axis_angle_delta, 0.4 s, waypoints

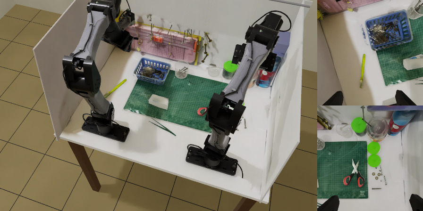R 270 -270 313, 48 1 -88, 0 -100 -1, 92. L 260 240 256, 34 -9 -94, -26 -96 0, 70. Camera -547 -192 1083, 56 19 -81, 32 -95 0

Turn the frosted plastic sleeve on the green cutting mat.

left position: -2.0 -7.0 -6.0; rotation: 0.10 0.18 -0.98 30.5; gripper: 6.2
